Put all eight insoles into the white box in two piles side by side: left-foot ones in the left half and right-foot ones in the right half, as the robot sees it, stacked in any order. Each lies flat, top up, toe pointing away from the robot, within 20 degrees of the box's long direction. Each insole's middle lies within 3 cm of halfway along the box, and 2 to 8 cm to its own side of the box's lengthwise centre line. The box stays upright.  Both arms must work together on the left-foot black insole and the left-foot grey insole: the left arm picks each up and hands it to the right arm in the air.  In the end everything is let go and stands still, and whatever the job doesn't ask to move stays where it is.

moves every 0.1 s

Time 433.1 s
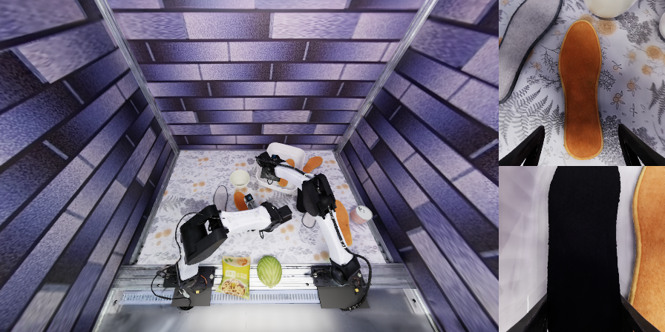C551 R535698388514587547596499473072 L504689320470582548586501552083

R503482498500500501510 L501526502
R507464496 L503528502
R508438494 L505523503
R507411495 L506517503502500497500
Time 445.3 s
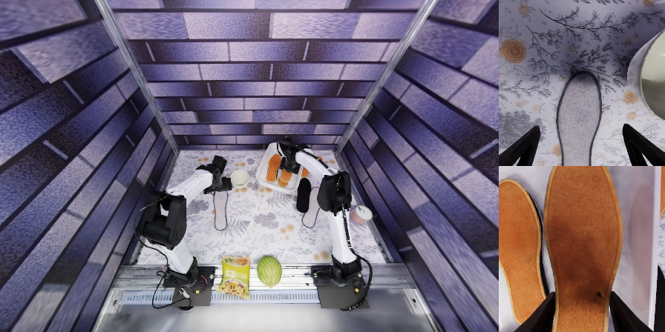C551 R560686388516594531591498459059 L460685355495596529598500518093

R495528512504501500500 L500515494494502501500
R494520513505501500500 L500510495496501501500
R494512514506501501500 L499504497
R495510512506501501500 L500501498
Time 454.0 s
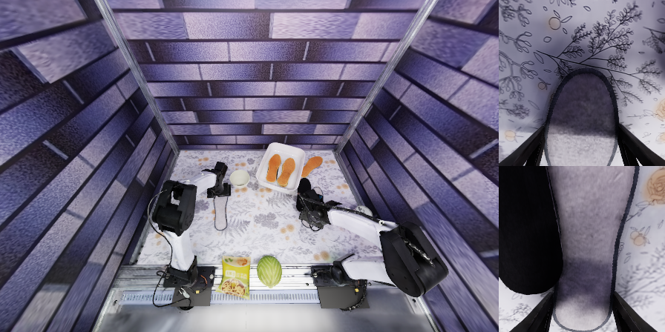C551 R578700320512596526588501453064 L460701355497598518599500511079

R505461485497500500500 L499507495
R502436493 L499507495
R500417501 L499506495
R499412506 L499506495
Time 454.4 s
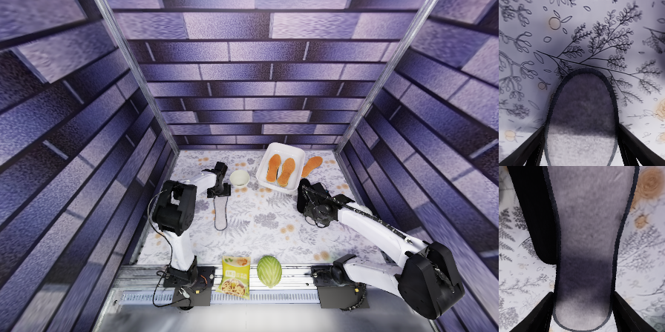C551 R578685318511596525588502453064 L460701355497598518599500511079

R498415506497500499500 L499506495
R491434521496499498500 L499506495
R483452536496498497500 L499507495
R476475551497498497500 L499507495
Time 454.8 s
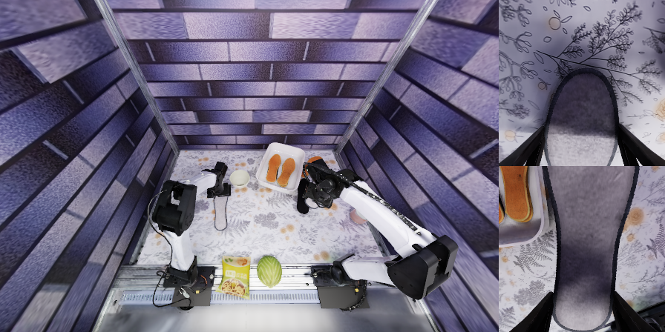C551 R573660331511596525588503453064 L460701355497598518599500511079

R472486561499497498500 L499506495
R468490567502496499500 L499506495
R466490571504496500500 L499507495
R465492570505496500500 L499507495
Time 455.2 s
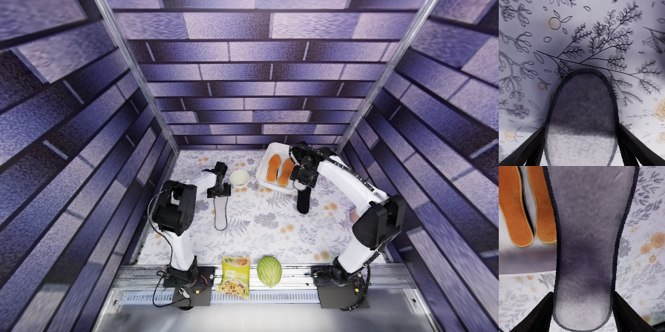C551 R562660354511596525589502455064 L460701355497598518599500511079

R467494567505496500500 L499506495
R472506556503496500500 L499507495
R476517546502496499500 L499507495
R484529528500497498500 L499506495
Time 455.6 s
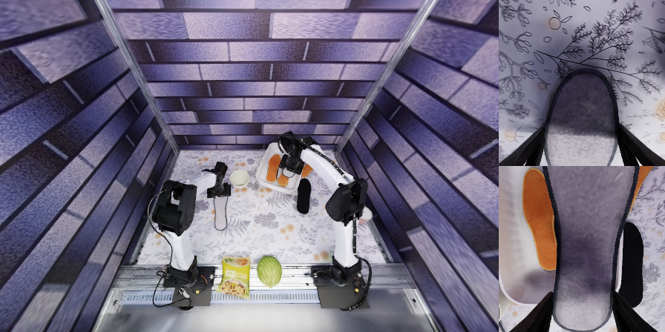C551 R554666373509596527590503457064 L460701355497598518599500511079

R489534517500497498500 L499506495
R492535510501498499500 L499507495
R494536508502498500500 L499507495
R493538509502498500500 L499507495
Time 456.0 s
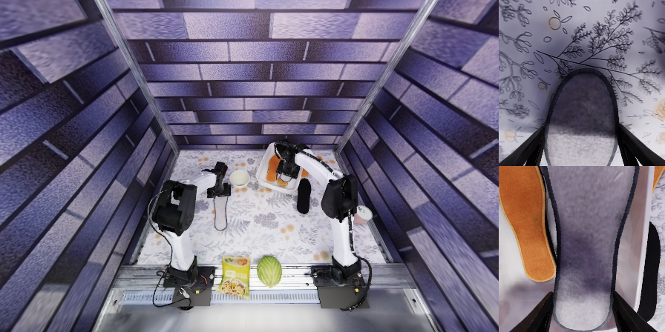C551 R553679374511597523591500458064 L460701355497598518599500511079

R493539510 L499506495
R492532510503499500500 L499506495
R493525509504499501500 L499507495
R493517510504499501500 L499507495
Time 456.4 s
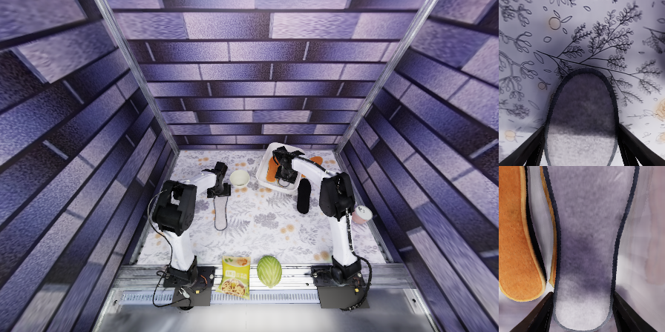C551 R553691374512597522591498459064 L460701355497598518599500511079

R493513509504499501500 L499507495
R493507508504499501500 L499507495
R494504506503499500500 L499506495
R495501504 L499507495
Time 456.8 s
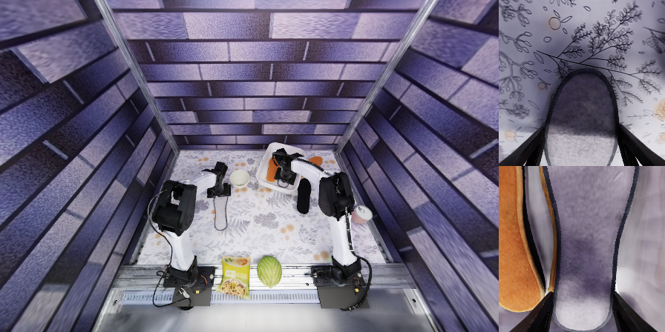C551 R553693375511596524591500459064 L460701355497598518599500511079

R495499504 L499507495
R495499504 L499507495
R496499503 L499506495
R496499503 L499506495
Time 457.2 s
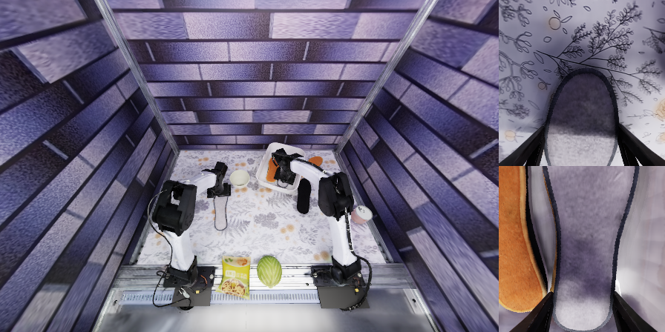C551 R552694375511596524591500459064 L460701355497598518599500511079

R498498503 L499507495
R500498503 L499507495
R501497504 L499506495
R501497503 L499507495
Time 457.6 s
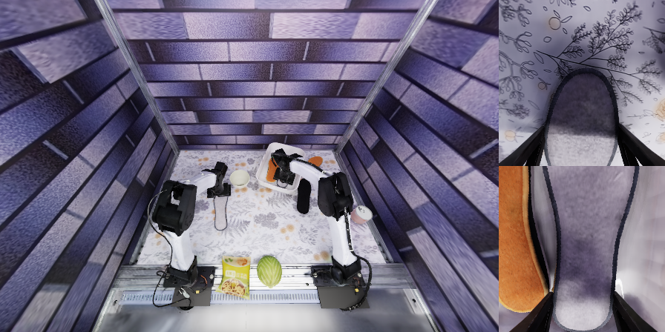C551 R551694375511596525591500459064 L460701355497598518599500511079

R501497503 L499507495
R501498502 L499507495
L499507495
L499507495
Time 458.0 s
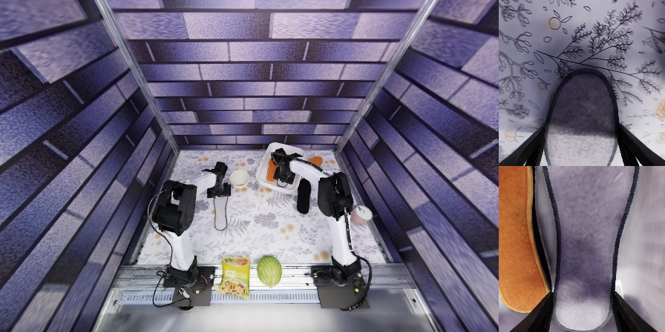C551 R551693376511596526591500459064 L460701355497598518599500511079

L499507495
L499507495
R500502500500500500516 L499507495
R500504499500500500516 L499507495
R499485498500499500510 L499507495
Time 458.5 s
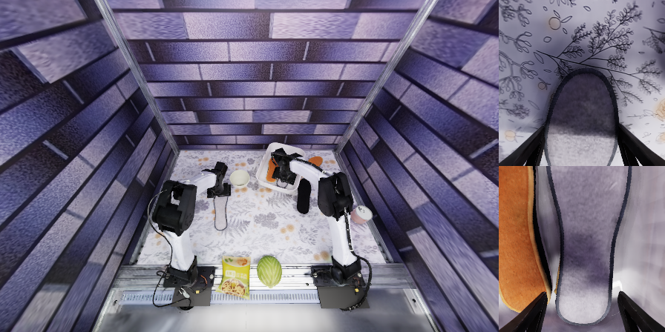C551 R551693376511596526591501460079 L460701355497598518599500511079

R498466497 L499506495
R485445485501489500500 L499507495
R473433473502480499500 L499507495
R457442454504468498516 L499506495
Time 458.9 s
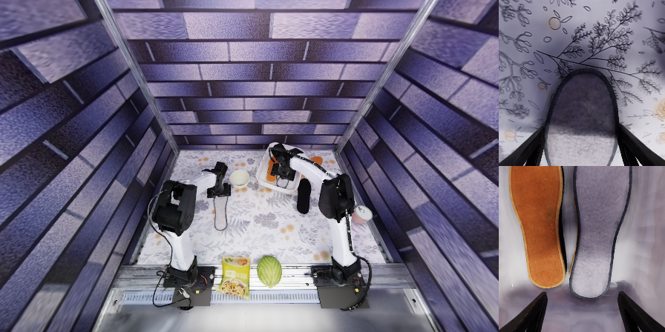C551 R546681374509595529595501470082 L460701355497598518599500511079

R446449447506461498516 L499506495
R442465445508457500508 L499489495
R442478449509456501500 L499472495
R442486452509455502500 L499446495
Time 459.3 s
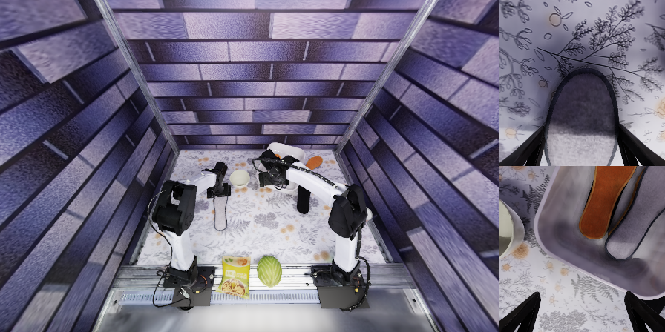C551 R528672356497593536599498514094 L460700353497599515599501512079

R439485454510454505500 L500420497
R438481457510455508500 L508413507503491499500
R439479458509457509500 L513419510504482499500
R450479466507464509500 L519449509501470499500
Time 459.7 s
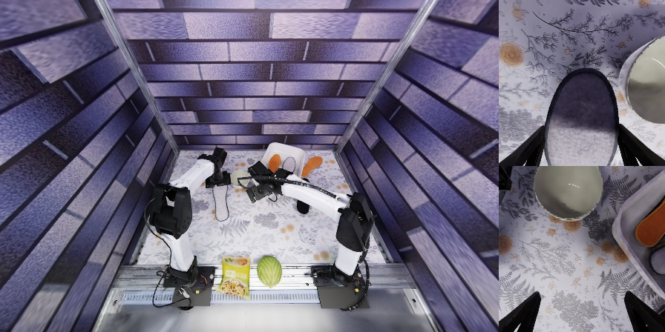C551 R510670342478590537584498555094 L462678359497598519598498521079

R460483472506471509500 L523475508498462500500
R477486482503482507500 L523495509497458501500
R488487489502489506500 L520500510497457502500
R493487493501494506500 L513493508500462503500
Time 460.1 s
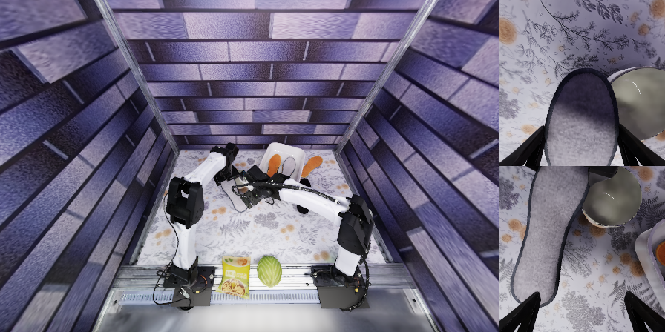C551 R503670338470589535573498568094 L470679364493599514587500549079

R495487494501496506500 L509487508502469502500
R496488494501497506500 L503485501502479502500
R497488494500498505500 L499486498502487503500
R497489495500498505500 L497487497501493503500
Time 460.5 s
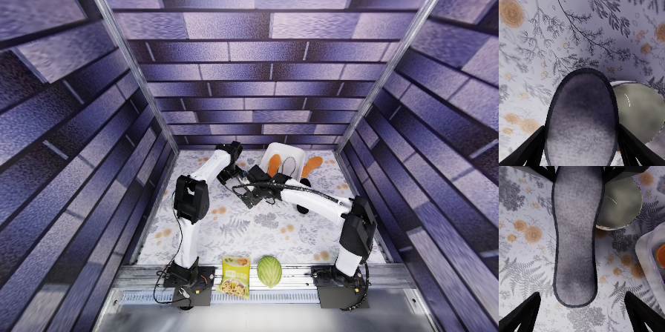C551 R503667337467588535571499570094 L473679366489599512573500569079

R497493496500499503500 L498487498502496503500
R498498498 L500487499502497502500
R500502498 L500487499502498502500
R500503499 L500488500
